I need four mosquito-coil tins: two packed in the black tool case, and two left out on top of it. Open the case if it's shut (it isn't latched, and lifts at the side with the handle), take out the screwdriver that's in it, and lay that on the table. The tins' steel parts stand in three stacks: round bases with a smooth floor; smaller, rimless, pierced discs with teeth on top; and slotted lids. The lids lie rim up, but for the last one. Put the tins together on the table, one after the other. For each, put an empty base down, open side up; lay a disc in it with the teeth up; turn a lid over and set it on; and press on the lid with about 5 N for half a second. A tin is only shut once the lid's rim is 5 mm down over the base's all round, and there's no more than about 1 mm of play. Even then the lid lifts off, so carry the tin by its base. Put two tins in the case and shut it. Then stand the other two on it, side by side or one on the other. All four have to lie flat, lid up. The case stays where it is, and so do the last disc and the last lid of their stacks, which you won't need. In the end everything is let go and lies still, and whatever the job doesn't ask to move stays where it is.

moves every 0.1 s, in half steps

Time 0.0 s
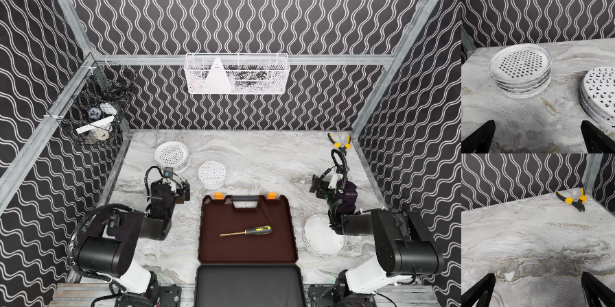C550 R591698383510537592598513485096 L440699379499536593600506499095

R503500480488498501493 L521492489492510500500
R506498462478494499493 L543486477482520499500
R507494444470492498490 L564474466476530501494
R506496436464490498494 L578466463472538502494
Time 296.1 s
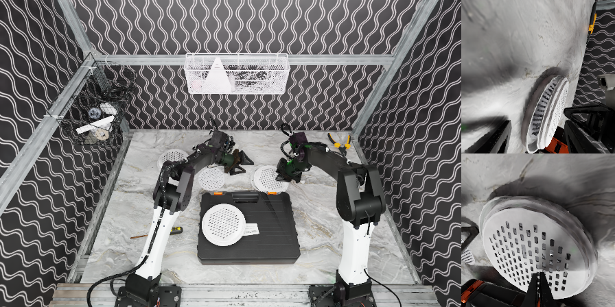C550 R544711389460591514585542468003 L516711405584554507554416506060

R498512500 L508508500
R498512498 L506508502
R498512498 L506510500
R500512498 L504510498
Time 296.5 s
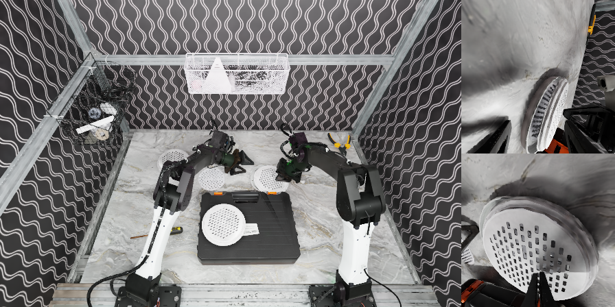C550 R544711389460590514585543469003 L516711406584554507553416507060

R500510498 L504506498
R500510498
R500510498
R500508498
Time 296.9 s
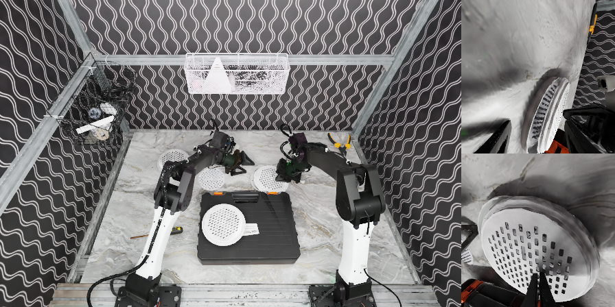C550 R544712389460591513585543469003 L517711406584554507553416507060

R500504498
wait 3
R500504500 L506500498
R500506500 L512500493
R496508502 L517500491
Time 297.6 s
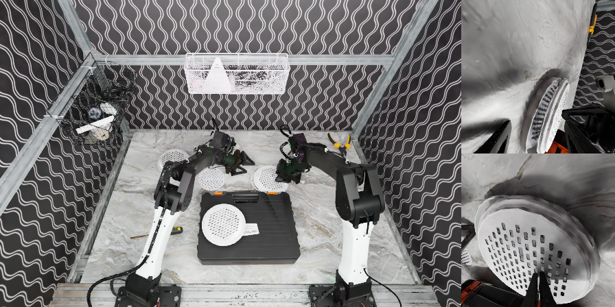C550 R544712389460591513585542469003 L517711406584554507553416506060

R490510507 L523500489
R486508509 L523500487
R483508511 L523500485
R481510515 L515500487
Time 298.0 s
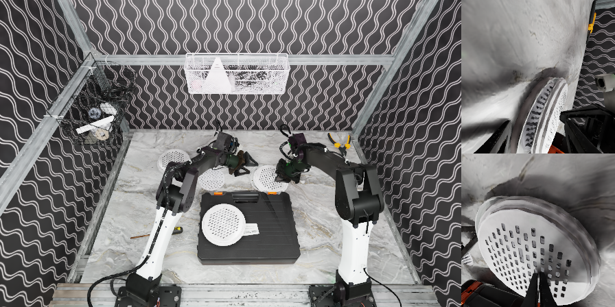C550 R544713390459590513585543469003 L521711405584554508553416505060

R477510515 L507500490
R475512514 L502502492
R473512512 L501502490
R473514510 L501502490
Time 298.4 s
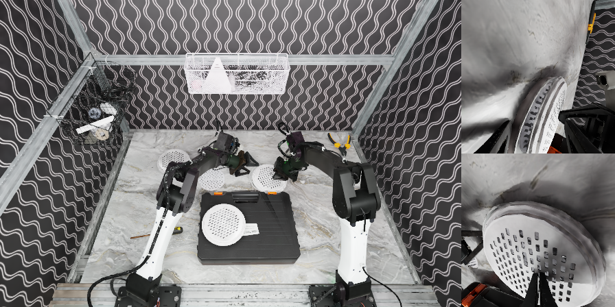C550 R541712393458590514584545469003 L521711405584553508553415505060

R472516508 L501502490
R474516508496502496500 L501502490
R474518506496502494500 L499502490
R480518503496502494500 L499502490
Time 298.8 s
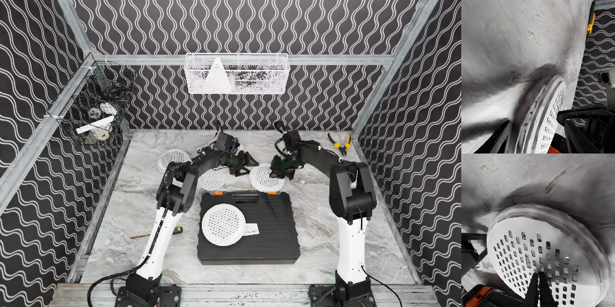C550 R538712395457589515584545469003 L521711405584553508553415505060

R486518497496502494500 L499502490
R492518494496500494500 L501502490
R494516494496500494500 L499502490
R494516494496500494500 L501502490
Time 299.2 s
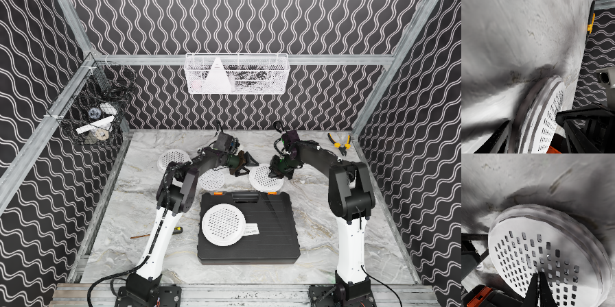C550 R537712395457589515584546470003 L521711405584553508553415505060

R494516494496502494500 L499502490
R496516494496502494500 L501502490
R498514494496502494500 L499502490
R502510494 L499502490
